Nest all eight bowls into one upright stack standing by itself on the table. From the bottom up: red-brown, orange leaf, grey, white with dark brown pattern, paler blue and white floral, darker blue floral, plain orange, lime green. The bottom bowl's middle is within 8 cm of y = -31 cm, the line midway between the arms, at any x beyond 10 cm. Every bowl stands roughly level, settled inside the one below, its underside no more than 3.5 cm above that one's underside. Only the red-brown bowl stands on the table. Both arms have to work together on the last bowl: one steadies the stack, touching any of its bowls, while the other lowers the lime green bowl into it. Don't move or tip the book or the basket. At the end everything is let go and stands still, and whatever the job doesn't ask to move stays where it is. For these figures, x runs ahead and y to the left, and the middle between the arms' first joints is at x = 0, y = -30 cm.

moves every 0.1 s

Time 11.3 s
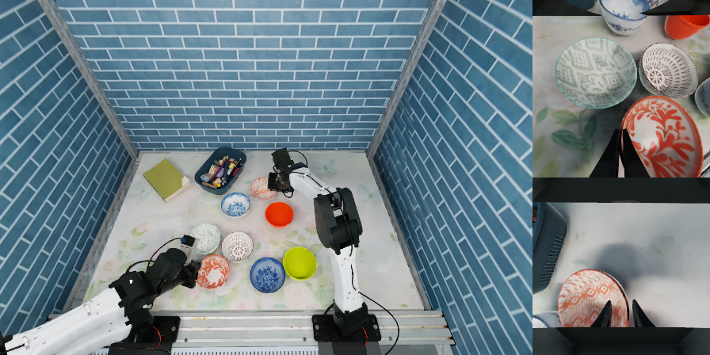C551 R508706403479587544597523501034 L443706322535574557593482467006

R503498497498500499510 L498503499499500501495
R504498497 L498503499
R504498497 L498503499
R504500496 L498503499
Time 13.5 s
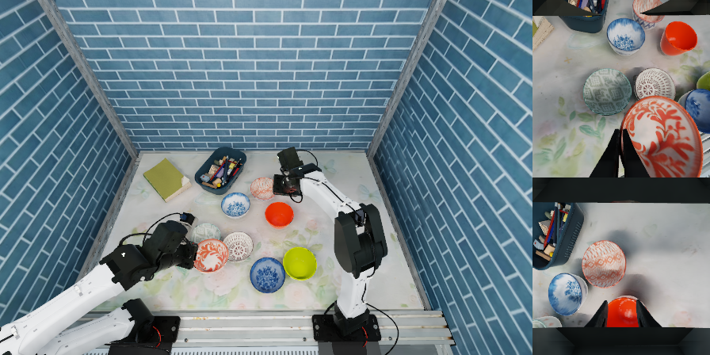C551 R512689387478587544597523504039 L444686327528580553594487470006

R488499425505486498500 L543463572506502492495
R490496430507487499500 L550466579509503490495
R492492433509488499500 L555461585513504487495
R494491435510489499500 L557456591515503486495
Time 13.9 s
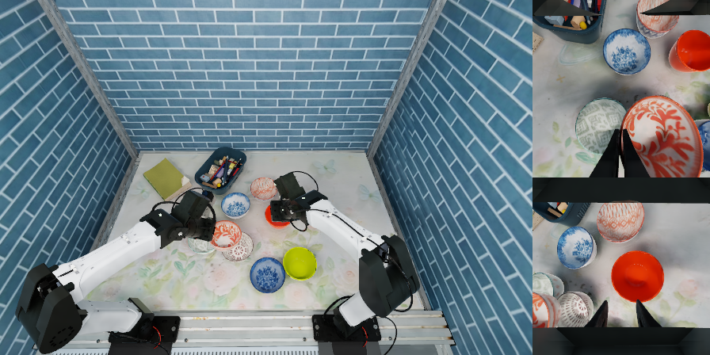C551 R509689361472586542596522519039 L452689346522586546595491472006

R494494435509489498500 L557455592515503486495
R497497444507492498500 L554457588515503487495
R499500453506494498500 L551460583514502488495
R502504467503498498500 L546466574513502489495
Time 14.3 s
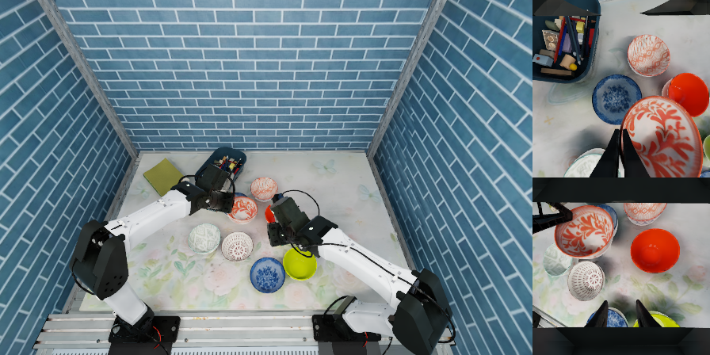C551 R505684340465582546591520535039 L467688373525584548595489471006

R505507476502500497500 L543469568512502489495
R506509488501502497500 L538473560511502490495
R506509493500502497500 L536475556510502490495
R506509497500502497500 L530474545510501491495
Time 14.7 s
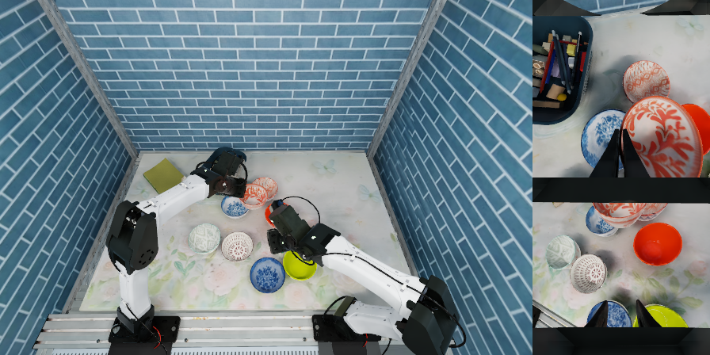C551 R505684336465581546591519536039 L474690388526583549595488470006

R505508497500502497500 L526473535509501491495
R504508497 L520470522509501491495
R504508497 L516469517509501492495
R503507497 L514470515509501492495
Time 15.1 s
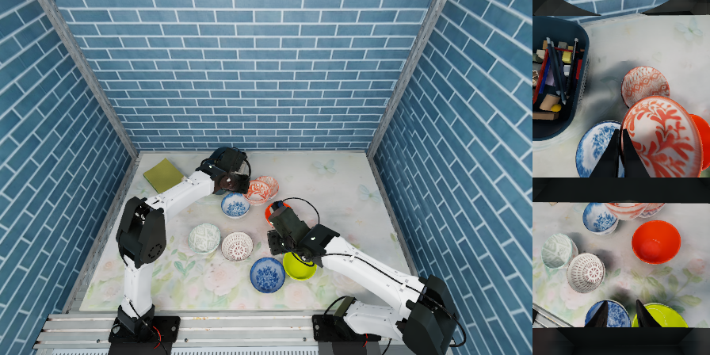C551 R506686335467582547592517535039 L477691393527582550594487469006

R502504499 L514470515509501492495
L514469515509501492495
L514470515509501492495
L513471514508501492495
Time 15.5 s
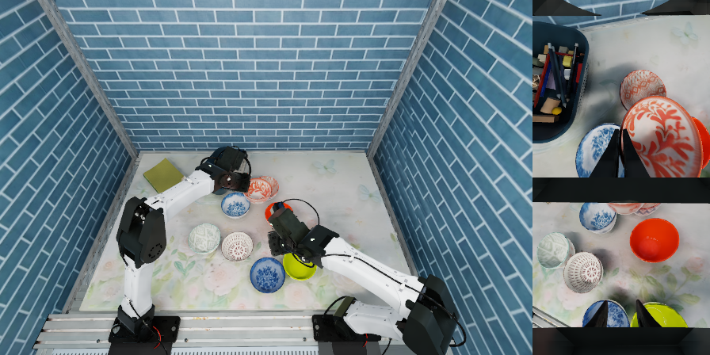C551 R506687335468582547593516534039 L478688395529580552594486469006

L511477511507500493495
L507485507504500496495
L503493503
L501496500
